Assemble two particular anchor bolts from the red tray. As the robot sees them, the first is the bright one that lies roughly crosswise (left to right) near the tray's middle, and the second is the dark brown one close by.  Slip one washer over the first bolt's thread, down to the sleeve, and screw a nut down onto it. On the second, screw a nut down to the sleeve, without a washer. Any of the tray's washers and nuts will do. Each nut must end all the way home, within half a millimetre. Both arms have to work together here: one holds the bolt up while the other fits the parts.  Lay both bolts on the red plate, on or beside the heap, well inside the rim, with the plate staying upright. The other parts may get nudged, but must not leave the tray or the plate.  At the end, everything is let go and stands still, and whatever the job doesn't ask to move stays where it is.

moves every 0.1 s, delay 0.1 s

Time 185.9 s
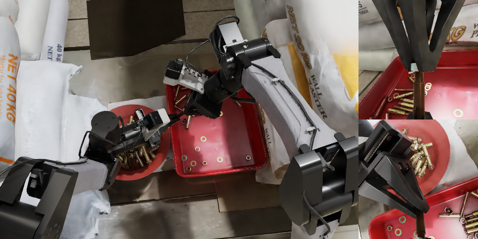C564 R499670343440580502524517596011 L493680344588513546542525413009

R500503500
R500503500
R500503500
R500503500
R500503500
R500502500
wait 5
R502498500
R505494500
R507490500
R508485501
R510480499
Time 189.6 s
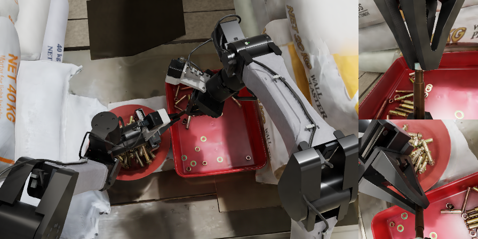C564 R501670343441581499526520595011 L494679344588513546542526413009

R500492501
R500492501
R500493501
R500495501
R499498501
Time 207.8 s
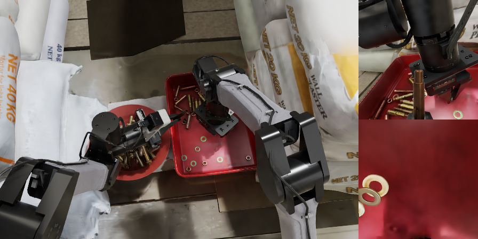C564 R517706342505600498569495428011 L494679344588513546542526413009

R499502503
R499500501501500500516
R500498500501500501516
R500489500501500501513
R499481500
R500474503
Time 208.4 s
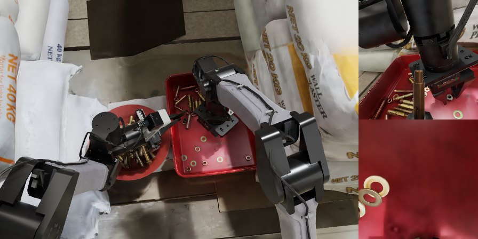C564 R517706343506600499569495428025 L494679344588513546542526413009

R500467507
R500469506500492501500
R502477501499484500500
R505488493497462499500
R505491492496444498500
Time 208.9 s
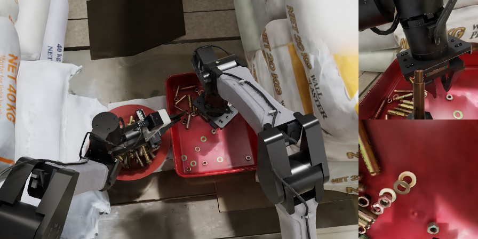C564 R516700346504600503572499430025 L494679344588513546542526413009

R505492494497430499500
R504492494497423499500
R504492496498419499500
R504492496498417499500
R503492496498416499500
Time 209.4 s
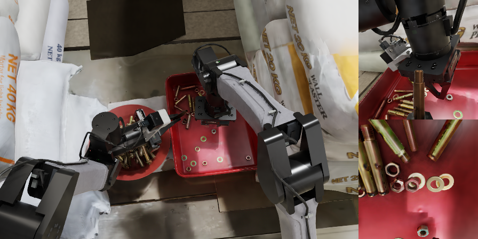C564 R518700346503600504600497497026 L494679344588513546542526413009

R503493496498416499500
R503493495498416499500
R503493495498415499500
R502493495498438500500
R502493495498460500500
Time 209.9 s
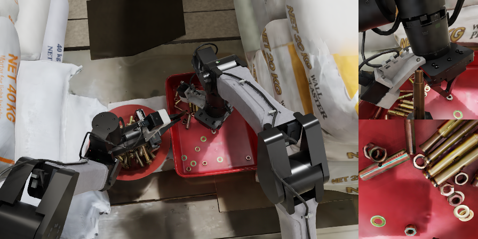C564 R519700348500600506552495585026 L494679344588513546542526413009

R502493495498478501500
R502493494498487501500
R502493494498492501500
R502493494498495501500
R502493494498497501500
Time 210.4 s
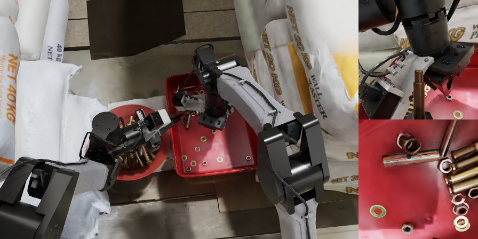C564 R519700348499600505530495595026 L494679344588513546542526413009

R501493495
R500493496
R499493498
R498494500
R498494501
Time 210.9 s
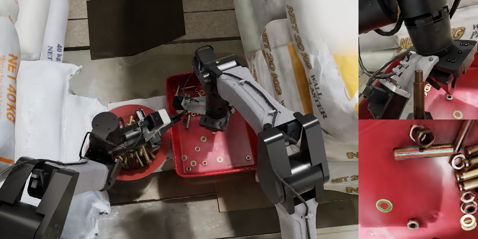C564 R520700347500600503527498596026 L494679344588513546542526413009

R497494501
R498494502
R498496501
R498499501
hold
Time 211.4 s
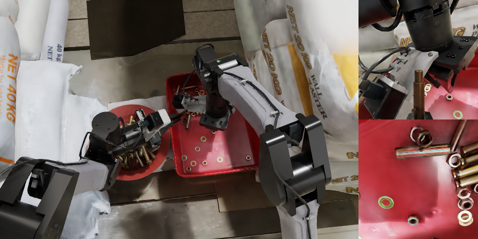C564 R520698347499600504527497596026 L494679344588513546542526413009

hold
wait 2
L491499500
L481498501
L467497501
L457496499
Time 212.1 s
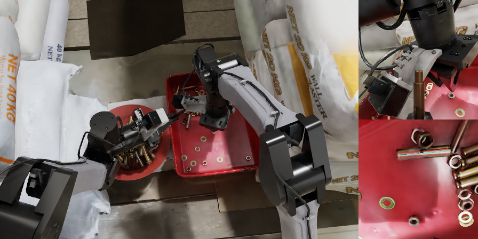C564 R519698347498600504527497596026 L491679345587513547543526414009

L467496494
R500500501500485500500 L472495487499504500491
R500500501500472500500 L477491483500506500491
R500500501500464500500 L477490482500506500491
R500500501500470500500 L481490485499504500491
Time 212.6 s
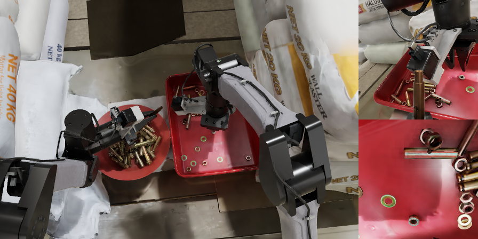C564 R519698347498600503515497599026 L478679347586512549545526415009

R500500501500467500500 L484493485499504500491
R500500501500465500500 L488495484498504500491
R500500501500464500500 L487496485498504500491
R500500501500467500500 L487495486498503500491
R500500501500473500500 L490494486498503500491
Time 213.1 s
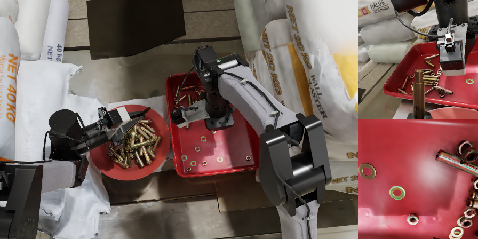C564 R519698348497600502478497597026 L471678346587512549544527415009

R500502501502476500500 L495495486498503500491
R500504501504478501500 L498496487497503500491
R500506501505478501500 L499497487497503500491
R499506503506478502500 L499497488497502500491
R498504507506478502500 L499496488498502500491
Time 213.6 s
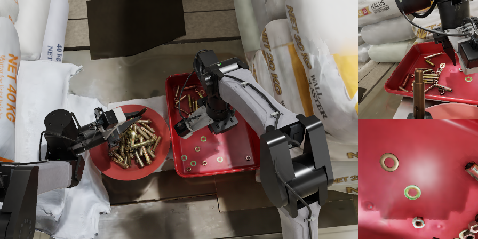C564 R519700346496600501454498589026 L470678345587512548543527414009

R498503508505478501500 L499496491
R498502507504483501500 L499498495
R499501505504488501500 L499501497
R499501504503493501500 L499502498
R499501503503495501500
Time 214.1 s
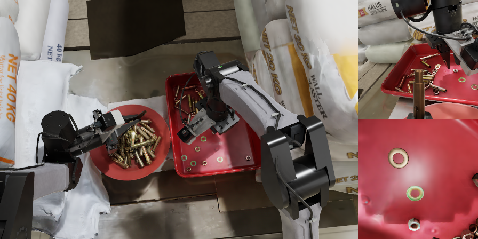C564 R518701348495600502439495579026 L469677342588513546542526413009

R500500503503496501500
R500500503502497501500
R500500503502497501500
R499499503
R500499502
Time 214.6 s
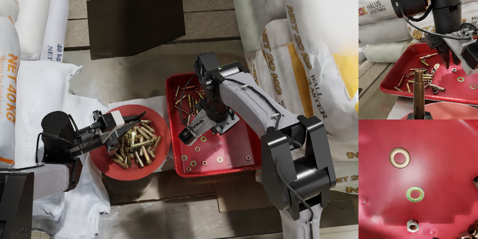C564 R518701348494600504436493576026 L469677342588513546542525413009

hold
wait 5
R501504498499502499500
R502507496498502499500
R502510496497502499500
R502511497497502498500
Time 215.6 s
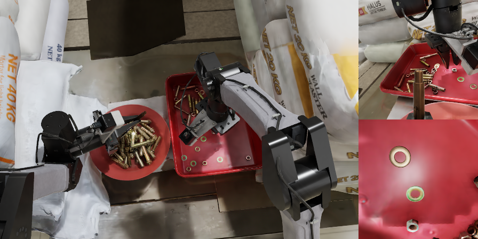C564 R518701348494600504435493576026 L469677342588513546542525413009

R501511498497502498500
R502514497496502498500
R502516497496502498500
R502517496495502498500
R502519496495502498500
R502519496495502498500
R502519496495502498500
R502519496495502498500
R502519496495502498500
R502517496495502498500
R502511498497502498500
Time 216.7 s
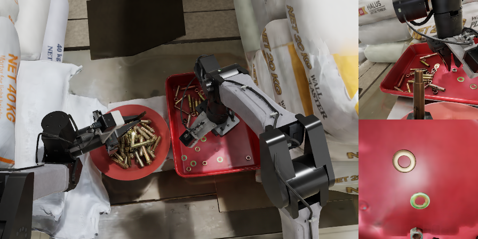C564 R519705347495600501435496576026 L469677342588513546542525413009

R501504500
hold
hold
R501501500500500499475
R501501500500500499475
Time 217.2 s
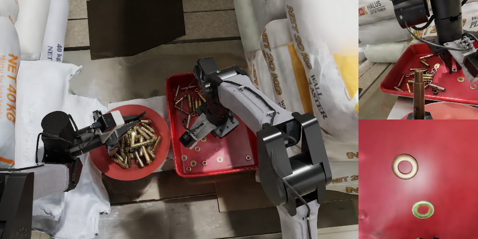C564 R519706347495600500436497577018 L469677342588513546542525413009

R501501499499500499490
R501501499499499499490
R501501499499499499490
hold
hold
R501493499501499500490
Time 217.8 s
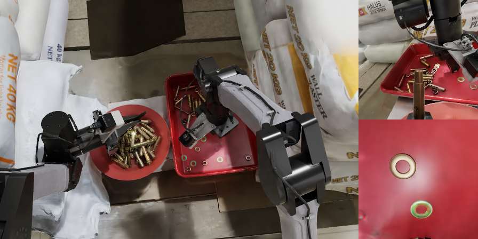C564 R519706347496600500437497577011 L469677342588513546542526413009

R501486499503499501490
R500476500502500501490
R500466501501501502490
R500452502501505504490 L509501502
R499441502500509507490 L518502504
R500452497499508507490 L518503504
R499449493498511511490 L529504505
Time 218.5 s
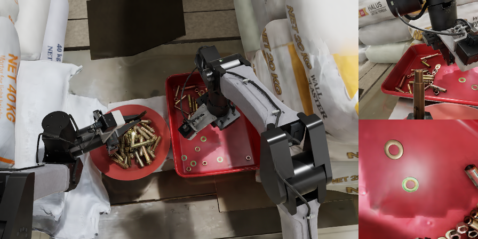C564 R519698350494600501440496580011 L470676342588512546542527413009

R497446491498514514490 L538507507
R495448493500513513490 L533507508
R494440494502515515490 L536509509497499499491
R493434492502516517490 L537511509496497499491
R493437493502513516490 L531510509497497499491
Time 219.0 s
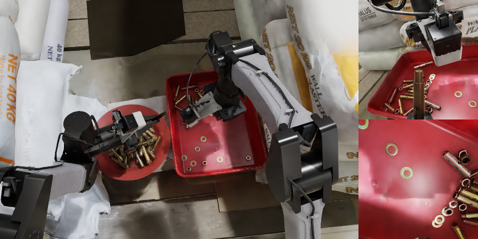C564 R520689350485599498454495588011 L482676342589512545540529413009

R494431493503514517490 L531510507497498499491
R494429489502516518490 L526509508497497499491
R493437487502513517490 L521508509497497499491
R490436486502515518490 L516508507497498499491
R487435486501517519490 L510507507497498499491
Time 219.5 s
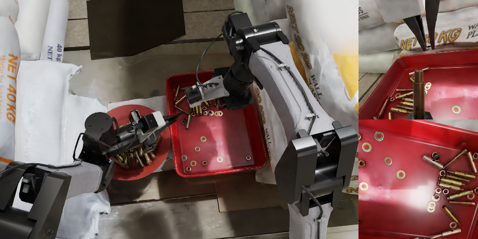C564 R520675350471596501472491595011 L492677342588513545540528413009

R479440487499520521490 L507507507497498499491
R474445487498521522490 L507507507
R467454486496522521490 L507507506
R463461487494522521490 L507507505
R461468488493522521490 L506506504
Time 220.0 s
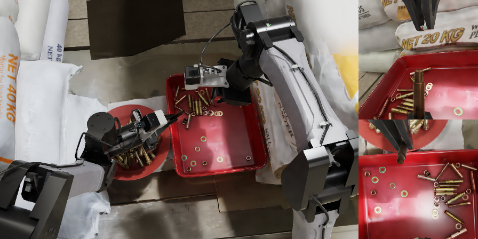C564 R515666347456590503498496600011 L492678344588513546542527413009

R457470490494520521490 L505503502
R459473493495518519490 L503500501
R464473496497516518490
R473472498500511515490
R479474500502507513490
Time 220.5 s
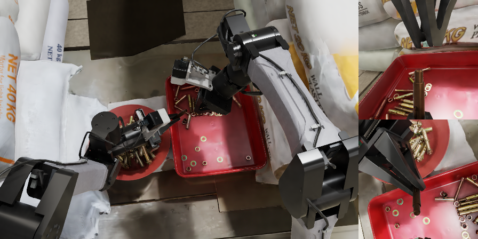C564 R506668343447585499520514597011 L494679344588513546542525413009

R483475501504504511490
R484479500503502509490
R485483499503501508490
R486485499503500508490
R487488500503499507490
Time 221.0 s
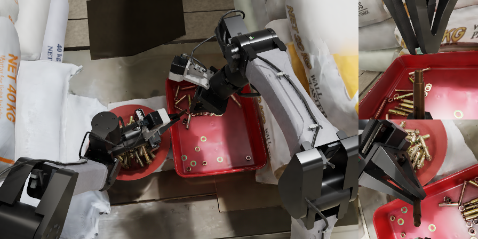C564 R503668343443582499528520594011 L494679344588513546542526413009

R487492500503499507490
R488494500502499506490
R488493500502499506490
R488492500503499506490
R488490500503498506490
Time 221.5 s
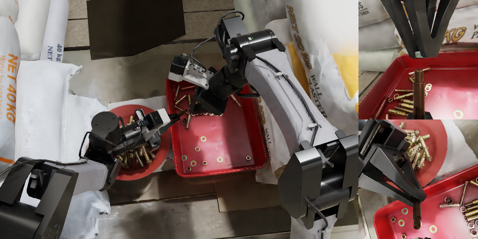C564 R503669343443582499529521593011 L494679344588513546542526413009

R488490500504498506490
R488489500504498506490
R488489500504498506490
R490490499503499506490
R494491499503499504490
R497491500502500503490
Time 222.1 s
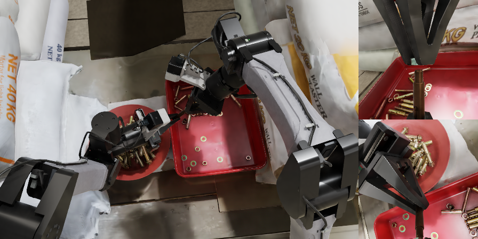C564 R500669343440580499527521594011 L494679344588513546542526413009

R499489500503500502490
R500490500
R501490500
R501492499
R501495499
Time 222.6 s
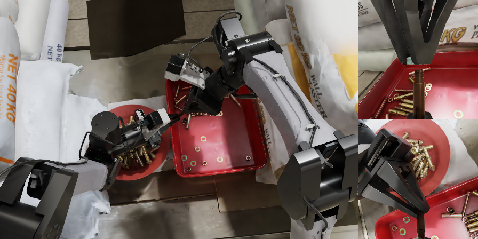C564 R499668343438579499526521594011 L494679344588513546542526413009

R501498500
hold
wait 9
R501504500
R501507499
R501509499
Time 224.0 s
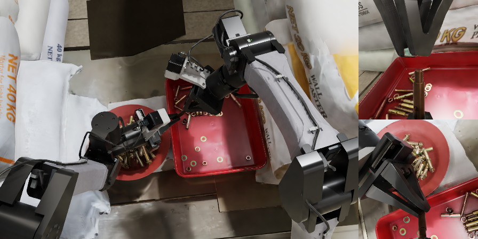C564 R499666343438578501526520594011 L494679344588513546542526413009

R501509500
R500505501
R500502502
R500502502
R500501502
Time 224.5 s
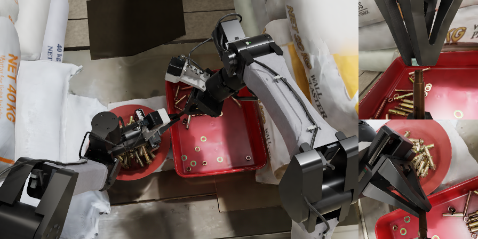C564 R499669342438579499526521594011 L494679344588513546542526413009

hold
hold
hold
hold
hold
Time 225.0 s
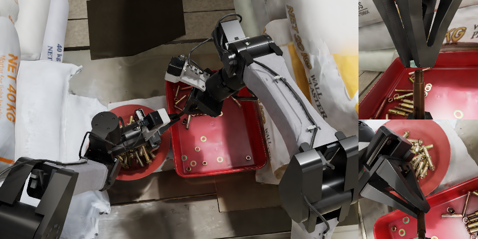C564 R499669343438579500526521594011 L494679344588513546542526413009

hold
R501501500
R500503500
R500504500499500499490
R500504501
R501504501
R500505501498500499490
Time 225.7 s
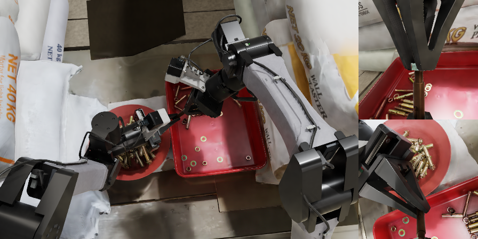C564 R499670343438579500526521594011 L494679344588513546542526413009

R500506501
R500508501
R500508501
R500508502
R500508501
R500507501
R499508501
R497508501
R497507501
R496507501
R496507501
R496507501
R497507501
R498507501
R498507501
R498506501
R499505501
R499502500 L500496500
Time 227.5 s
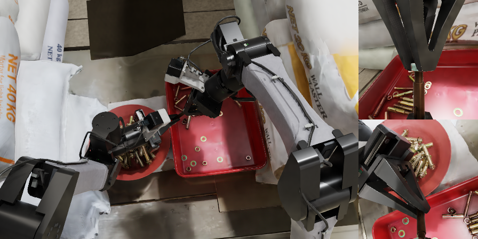C564 R499671343438579499527522594011 L493680344587514547543524413009

L500495500
L500495499
L500495499
L501495499
L501495499
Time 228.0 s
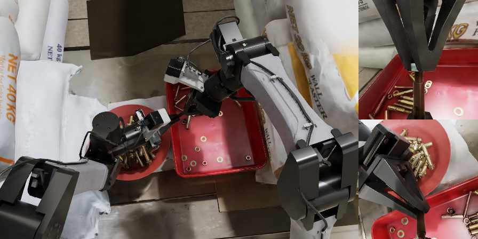C564 R499671343439579499527522594011 L493681345587514547543524413009

L501496499
L500496499
L501496499
L501496499
L501496499
L501496499
L501496499
L501496499
L501496499
L501496499
L500496499
L501496499
L501497499
L501497499
R502497500 L501497499
R505494500 L501497499
R507490500 L500497499
R509489501
R511484500 L500502499
R513480500 L500504499
R511484499 L499506501497499501491
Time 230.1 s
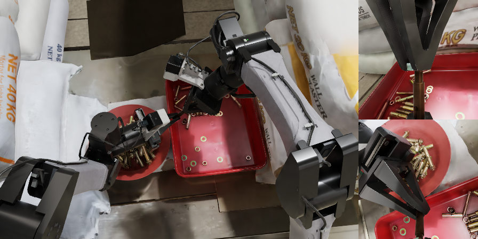C564 R499668343439579499526522594011 L494678344588511546542528413009

R507490497 L497508503496498502491
R505497496 L497509504496497502491
R504499497 L497509504496497502491
R504501499 L497509504496497502491
R504503499 L497508504496497502491
